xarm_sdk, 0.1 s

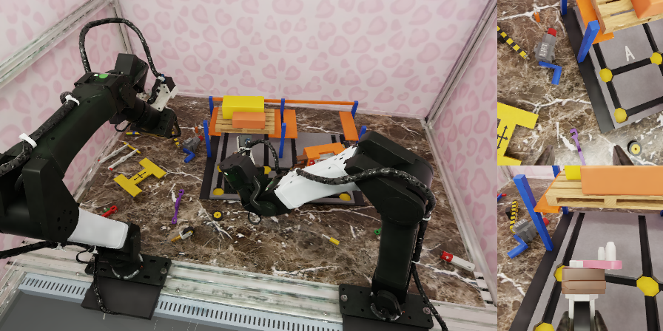R 277 76 122, 84 34 -42, 32 -94 -11, 17. L 286 257 219, 49 -25 -83, -23 -96 15, 44. Camera -278 -32 746, 67 10 -74, 15 -99 0
right.set_servo_cartesian([277.3, 75.6, 122.5, -165.1, -64.2, 5.4])
right.set_gripper_position(147)
left.set_servo_cartesian([285.7, 257.2, 218.9, 169.6, -32.1, -8.1])
left.set_gripper_position(389)

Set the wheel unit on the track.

right.set_servo_cartesian([280.6, 74.6, 107.0, -179.4, -59.3, 20.5])
right.set_gripper_position(0)
left.set_servo_cartesian([269.7, 288.4, 209.9, 174.5, -28.7, -6.3])
left.set_gripper_position(390)
